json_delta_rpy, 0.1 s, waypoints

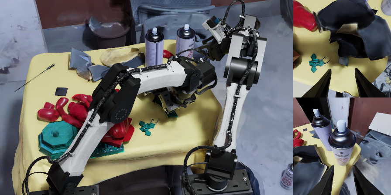R 503 -284 125, 57 70 -44, 77 -64 -2, 44. L 286 -140 71, 39 13 -91, 37 -93 2, 55. Camera -576 51 1125, 65 -8 -76, -12 -99 0

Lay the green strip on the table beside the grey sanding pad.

{"right": {"position": {"x": -0.2, "y": 0.0, "z": -0.1}, "rotation": {"roll": 0.6, "pitch": -0.3, "yaw": -0.5}}, "left": {"position": {"x": -4.1, "y": -7.2, "z": -6.8}, "rotation": {"roll": 2.6, "pitch": -0.1, "yaw": 1.4}}}
